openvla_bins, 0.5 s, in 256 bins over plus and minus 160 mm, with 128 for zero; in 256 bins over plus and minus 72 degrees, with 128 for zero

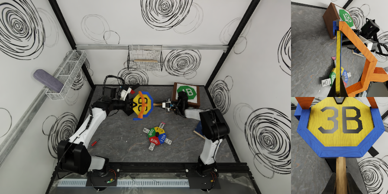R 84 54 885, -99 -3 13, 3 -100 2, 16. L -66 49 782, 81 4 59, 59 -1 -81, 4. Camera 894, 1 -64 -77

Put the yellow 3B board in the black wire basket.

128 127 129 128 128 128 0 116 131 120 127 128 128 0
